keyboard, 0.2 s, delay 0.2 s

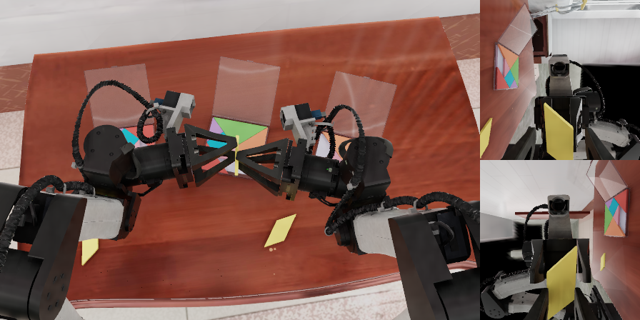R 7 699 283, -98 1 22, 1 100 -2, 25. L -17 698 300, 98 0 19, 0 -100 -1, 49. Camera 858, 0 93 38, 100 0 0

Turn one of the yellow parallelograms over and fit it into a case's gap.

R> x11 L> x32
